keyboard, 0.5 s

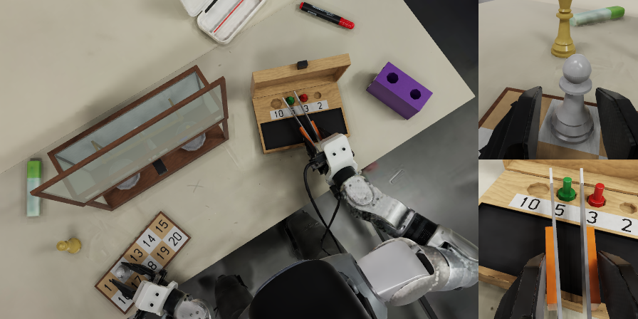R 152 914 213, -43 40 81, 88 -2 48, 29. L -229 919 -59, -89 13 44, 44 1 90, 32. Camera 952, 0 98 18, 100 0 0

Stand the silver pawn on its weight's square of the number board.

R> x2 L> d21 r40 s14 i2 e7 l1 z16
